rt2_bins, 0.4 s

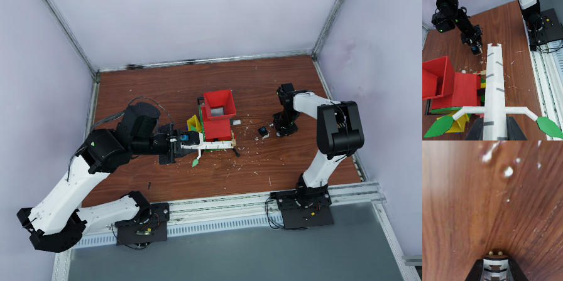R 285 -281 18, 1 1 -100, 96 27 1, 20. L 106 85 328, 20 -76 -62, -94 3 -33, 20. Camera -199 45 936, 46 -2 -89, -9 -100 -2

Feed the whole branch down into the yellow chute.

0 128 128 128 128 128 128 212 117 93 99 109 129 122 234
